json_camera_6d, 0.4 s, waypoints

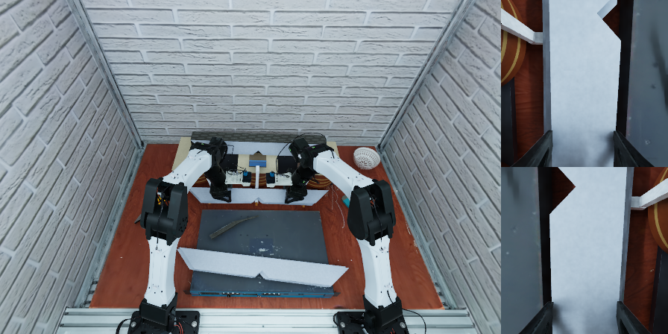R 137 103 964, -33 61 72, 0 -77 64, 59. L -82 98 964, 31 60 74, -1 78 -63, 59. Camera 890, 1 -63 -78
{"right": {"position": [0.137, 0.103, 0.964], "rotation": [-0.942, -0.215, -0.256, 0.000, -0.766, 0.642], "gripper": 0.059}, "left": {"position": [-0.082, 0.098, 0.964], "rotation": [0.950, -0.192, -0.247, -0.007, 0.776, -0.631], "gripper": 0.059}}

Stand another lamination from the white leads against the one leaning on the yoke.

{"right": {"position": [0.137, 0.100, 0.953], "rotation": [-0.944, -0.210, -0.253, 0.003, -0.773, 0.634], "gripper": 0.042}, "left": {"position": [-0.083, 0.096, 0.952], "rotation": [0.951, -0.184, -0.247, -0.010, 0.783, -0.622], "gripper": 0.042}}
